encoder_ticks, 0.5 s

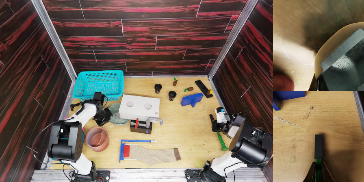R joints -38 92 32 7 -25 -30, 310 -454 14, 68 1 -73, 1 -100 0, 9. L joints -6 93 59 -44 13 -43, 311 236 54, 16 -23 -96, 56 -78 28, 5. Camera -117 52 882, 63 0 -78, -1 -100 -1
1612,3090,2408,2123,1758,1711,9,1980,3110,2717,1544,2190,1563,5

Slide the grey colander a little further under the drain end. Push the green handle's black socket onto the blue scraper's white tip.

1611,3018,2447,2010,1760,1708,0,2006,3167,2780,1531,2191,1596,0
